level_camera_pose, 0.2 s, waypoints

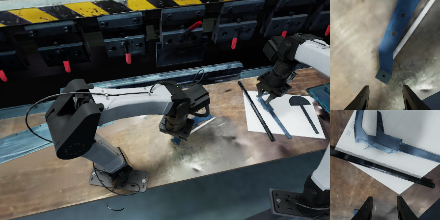R 389 617 492, 0 100 -1, 55 -1 -83, 36. L 42 640 348, 7 99 14, 92 -1 -40, 50. Camera 717, 0 82 58, 100 0 0
R597654373500600499555499417036 L511660337507599514592499460050

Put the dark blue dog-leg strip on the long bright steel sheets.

R597654373500600499555499417037 L511661337507599514592500460051
